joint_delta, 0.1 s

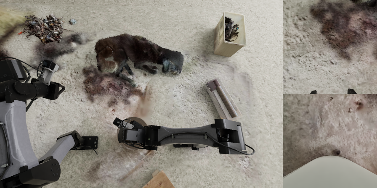R joints 87 88 53 -26 15 24, 59 47 81, 27 44 -86, 85 -52 -1, 3. L joints 20 64 73 -74 18 33, 237 346 241, 47 -15 -87, -29 -96 1, 36. Camera -8 1 818, 34 -4 -94, -2 -100 4

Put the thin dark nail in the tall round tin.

R501500499500504502498 L500500500500500500501
